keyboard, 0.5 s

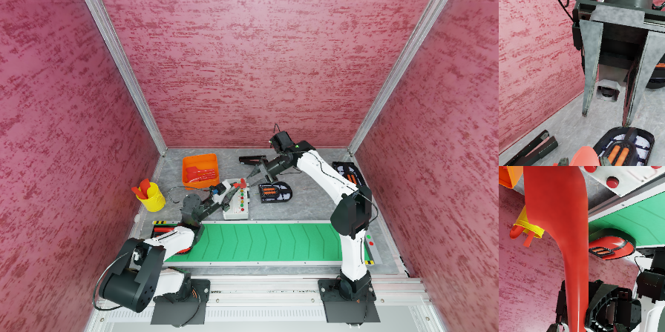R 16 651 462, -79 58 -17, 45 37 -81, 32. L -47 655 438, 75 -6 66, 65 23 -72, 19. Camera 892, 1 77 64, 100 -1 0

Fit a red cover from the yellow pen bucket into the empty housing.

R> x1 L> s1 x19
